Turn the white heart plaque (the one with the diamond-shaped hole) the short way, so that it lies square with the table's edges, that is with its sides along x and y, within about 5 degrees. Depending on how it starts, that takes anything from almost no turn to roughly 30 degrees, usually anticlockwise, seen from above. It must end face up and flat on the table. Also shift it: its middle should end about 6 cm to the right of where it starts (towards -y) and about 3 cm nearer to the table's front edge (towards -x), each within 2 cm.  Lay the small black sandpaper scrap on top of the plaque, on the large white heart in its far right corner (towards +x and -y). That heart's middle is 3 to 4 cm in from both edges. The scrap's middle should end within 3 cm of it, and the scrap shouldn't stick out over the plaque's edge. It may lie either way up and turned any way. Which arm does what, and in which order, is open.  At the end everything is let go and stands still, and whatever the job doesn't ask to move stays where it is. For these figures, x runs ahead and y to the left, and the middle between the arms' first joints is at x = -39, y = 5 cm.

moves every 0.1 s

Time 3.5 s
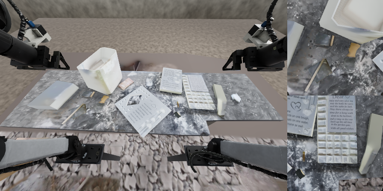C555 R590565328504588547600498496093 L410565328500589546600499501093

R496505498499503501473 L508501502499502501460
R492511496498505502473 L516503505498504501460
R481526491495513505486 L539509511494511503474
R473535486493521507500 L555514517491514504493
R469540484493527508500 L564519520489517505500
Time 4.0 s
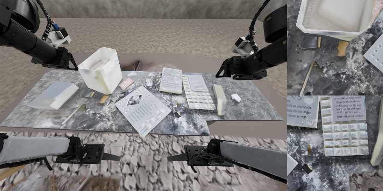C555 R582575324503592538599502488067 L426569333506592539599501484048

R471541484493532508500 L563521519489515506500
R473541486494535508500 L558525517489514507500
R473542486494536508500 L557528516489515507500
R473542487494537508500 L554535516489515507500
R472542487494537508500 L552540515489516506500
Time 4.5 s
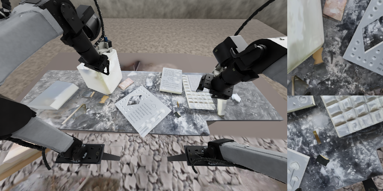C555 R568594316505597522589506455067 L452583340506597521591503458048

R472543487494537508500 L548546514490517506500
R471545487493536508500 L546550515491519506500
R470547487492536508500 L541555514491520505500
R468547487491535509500 L537559514491522505500
R470541489492531509500 L528554511492520503500
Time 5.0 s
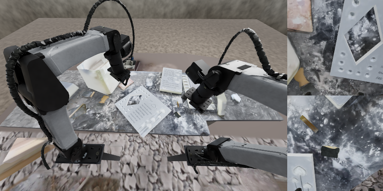C555 R556612310504600509565504424067 L469607345501600505578503437048

R473535490493528508500 L522547508493518502500
R480524494496521506500 L514532505495513501500
R485517495497516505500 L510522501496510501500
R492509496498510503500 L506512498497507500500
R497506496498506501500 L504506497497505500500
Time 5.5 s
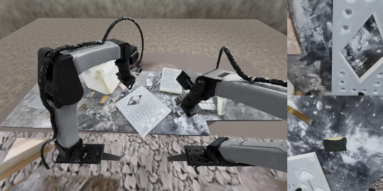C555 R550620309498600506547506412067 L473618348499600502569502428048

R499504495497503500500 L502504496497503500500
R501504493497502499500 L501504495497503500500
R501504493496501499500 L501504495497502500500
R502504493497501499500 L501504494496502501500
R502503493497500499500 L501504494496501501500
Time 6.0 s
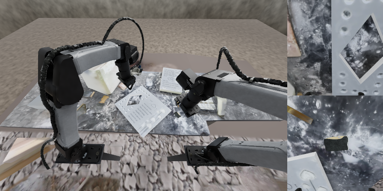C555 R549621309497600506545506411067 L474618348500600501568501427048

R502502494 L500503495497501501500
R501501496 L500500496
R501500497 L500497498
R501500498 L500497499
L500498500
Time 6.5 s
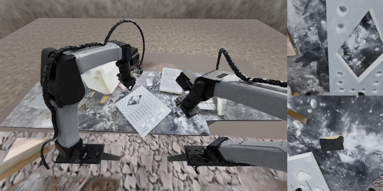C555 R550621308498600504545504411067 L474619347499600498567500426048

L500498501
L500498501
L500498501
L501498501
L500498501
L500498501
L500498501
L500498501
L500498501
L501498501
L501498501
L500498501
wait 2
R504522507497500498500 L501503501
R509544515494499497500 L501508502
R508552515494499497500 L501518503
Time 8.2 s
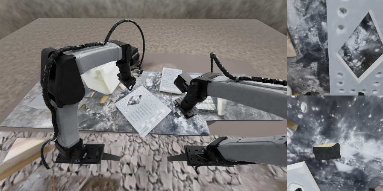C555 R552629308502600496545496411067 L474619347500600499567500426048

R505545515 L501529503
R498525514504497502500 L500538502
R496514514505498503500 L501542503499501501500
R497510511504499502500 L501543503
R499510508503499501500 L500544502
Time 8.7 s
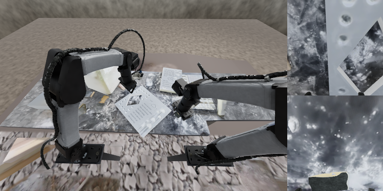C555 R552639310502600496546495411067 L475628348500600501567500426048

R500510505 L499538501
R501510504 L499531500
R500507504 L499525500
R501505504 L497523498
R501503504 L497523497497500502500
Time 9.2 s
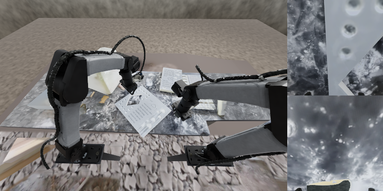C555 R552641310502600496546496411067 L476633350501600502567501426048

R501503504 L496524495496500502500
R501503504501499501494 L496524495496500502500
R501503504501500501494 L495525494496500503500
R501503503501500500493 L495524494496500503500
R501503501 L495524494496500503500
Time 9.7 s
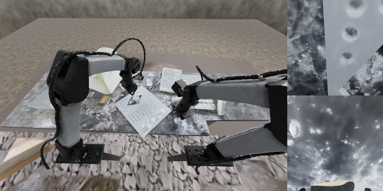C555 R551641311501600497547497412060 L476635350501600503567501426048

R502503500500500499494 L495522494496500502500
R502503499 L495521494496500502500
R502503499499500499493 L495520494496500503500
R502503498499500499495 L495518495496500503500
R502503498499500499493 L495518494496500503490
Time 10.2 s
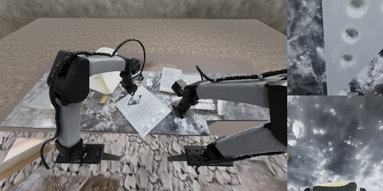C555 R551641312500600498547498412049 L476637350501600502567501426046

R502503498499500499495 L495518494496500503490
R502503498499500499493 L496515495496500502485
R502503498499500499495 L497509497498500501490
R502503498499500499489 L498503499499500500486
R502504498499500499491 L499499500500501500490
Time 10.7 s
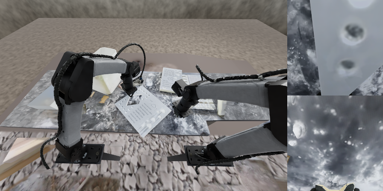C555 R551641312500600498547498412036 L475641348499600499567500426023

R502504498499500499484 L500498501500501500475
R502504498499500499488 L501498500500501500479
R502504498499500499494 L500498500500500500479
R502501497 L500498500500500500480
R502501497
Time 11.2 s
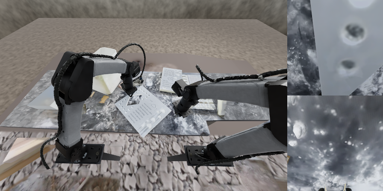C555 R551641312500600498547498412023 L474641348499600499567500425021

R502501497
R502501497
R502501497
R502501497
R502501497
R502501497
R502501497
R502501497
R502501497
R502501497
R502498497 L500492500
R502495497 L500486500
R502487498 L500483498500498500490
R501479499 L500481497501496499490
R499472502 L500481493502491499490
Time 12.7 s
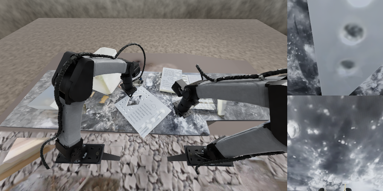C555 R552640311501600495547495412023 L474641347498600497566499425021

R496466508 L500482489502486499490
R494464511 L500482484503481498490
R494464510 L500482480503478498490
R493466511501499500500 L503482480504477498490
R492467511 L505482483505476497490
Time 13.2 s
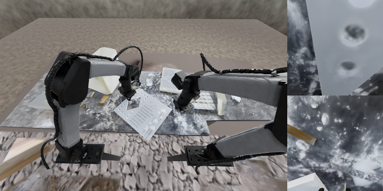C555 R549631316501600497547497412023 L472641339495600493577499436021

R491470513 L507482485507475497490
R491475512 L509482487508475496490
R490479513 L510482488509474496490
R489480513499499499500 L511481490509474496490
R487480515 L512482491510474495490
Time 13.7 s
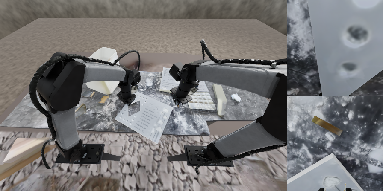C555 R546624323501600497547497412023 L472641328494599490588501453020

R486480515 L513482491510473495490
R486482516500498499500 L514483491510473495490
R486484516 L515484492510473495490
R486486517 L515485493511472495490
R485487517 L515486492511472495490
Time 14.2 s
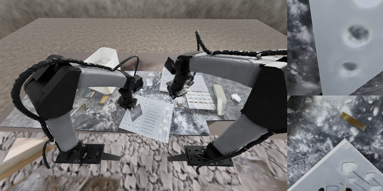C555 R541621331501600497548497412023 L474641318494599490596503473020

R487489515 L515487494510473495490
R488490512500499499500 L514488497510475495490
R492491507 L512490502510479495490
R493491504 L511491506510482495490
R495491501 L509491510509485495490
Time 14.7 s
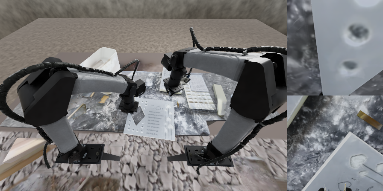C555 R538621336501600496549496413023 L477641312495599491599504488020

R496491500 L508491512509488496490
R496491500 L507491513509489496490
R496491500 L506491513509490496490
R496491500 L506491513509490496490
R496491500 L506491513509491496490
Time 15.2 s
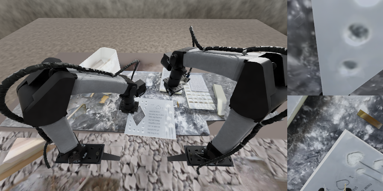C555 R537620336501600496549496413023 L477641312495600492600504491020

R497492500 L505491513508492496490
R499495499 L505491513508493496490
R501497499 L505491513507495497490
R501498500 L505492511506497497490
R501498501 L505493508504499498490
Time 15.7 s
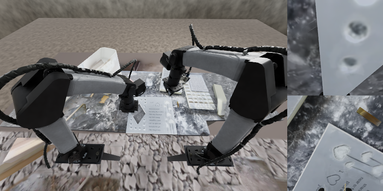C555 R537619335502600496550496413023 L478640313496600497600504499020

R500498501 L504495506502501498490
L503497503
L503497502
L503497501
L503498501
L503498501
L502498500
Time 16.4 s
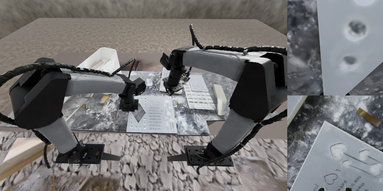C555 R537619336502600496549496413023 L478639315497600499600503499020

L502499499
L502500498
L502500498
L501500497
L501501497
L501501498
R500521500 L500503498
R500542499 L500504498
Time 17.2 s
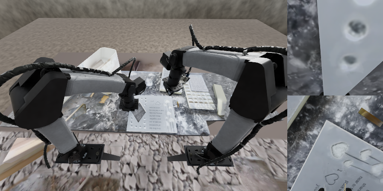C555 R537621336502600497549497413023 L478638316498600500600502499020

R501551497 L500506498
R500550498 L500507498
R498536503 L500509498
R498530503 L500510498
R500524500 L500511498
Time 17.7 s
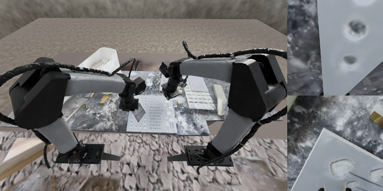C555 R536631336500600500549500413023 L478638316498600500600502499020

R502523497 L500511498
R503521494496500499513 L500510498499500500514
R504519493495500498513 L500510498499500500513
R504517493495500498522 L500509498499500500519
R504516493495500498515 L493512492496500504508
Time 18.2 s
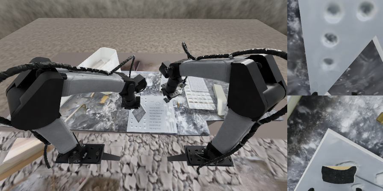C555 R536632337500600501549501413046 L483636319506600505600494499037

R504515493495500498516 L485510486494500507505
R504515493495500498508 L484505485493500508500
R504514493495500498500 L481489484493500508500
R504514493495500498500 L478475482493500508500
R506489492495500498500 L467463478492500509500
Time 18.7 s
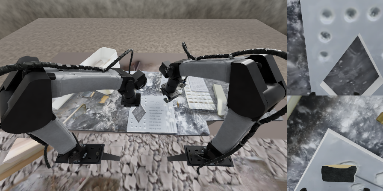C555 R536632337500600501549501413057 L484631320508599507600492499039

R508465490495500498500 L457458473491500510500
R515443488496500498500 L447467469490501512500
R523430484497500499500 L443477466489501513500
R522452481496499498500 L449493467488502514500
R519480482493499497500 L458504471487502514500
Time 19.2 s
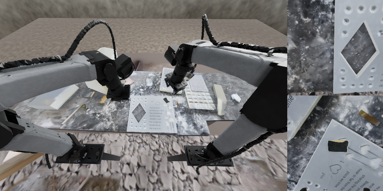C555 R539610336498600504549505413057 L473609317511599510599489500039

R513504485491499496500 L469514475487502513500
R508510490492499497500 L476519479488502513500
R506510494494499498500 L480519481489502511500
R505510496495499498500 L482518482490501511500
R504510497496499498500 L482518483490501511500
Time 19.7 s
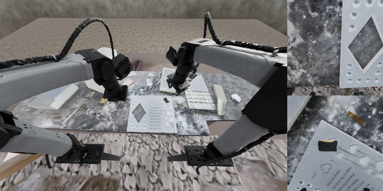C555 R540610333500600500550500413057 L470608315508599508600492499039

R503508498496499499500 L482518483490501510500
R502505498 L484518485491501510500
R501503498 L487515489493500508500
R499501498 L492510495496500506500
R499501498 L496505498498500503500
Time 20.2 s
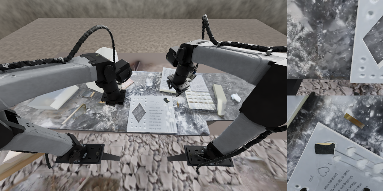C555 R541612333502600497550497414057 L466612311501600500600499499039

R499501498
R499501498
hold
hold
hold
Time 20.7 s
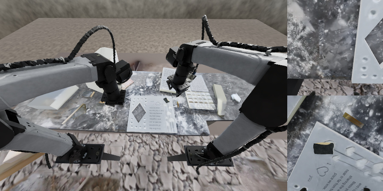C555 R541612332501600497550496414057 L465612311499600499600501499039

hold
hold
hold
hold
hold
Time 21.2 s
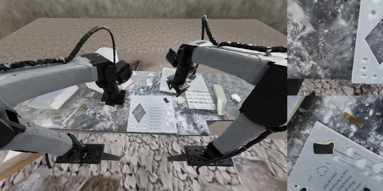C555 R541612332501600497550496414057 L465613311499600499600501499039

hold
hold
hold
hold
hold
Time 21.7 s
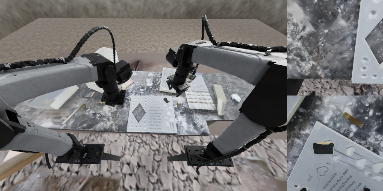C555 R541612332501600497550496414057 L465613311499600499600501499039

done
